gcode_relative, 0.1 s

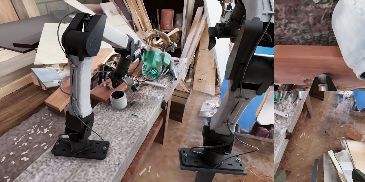R 270 -269 316, 48 0 -88, 1 -100 1, 92. L 343 171 75, 18 36 -91, -91 42 -1, 12. Camera -402 -12 545, 83 8 -55, 10 -99 0

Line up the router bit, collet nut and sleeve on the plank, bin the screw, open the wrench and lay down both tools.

T2 G91 G1 X0.1 Y0.0 Z0.4 A0.0 B0.0 C0.0 S5.4
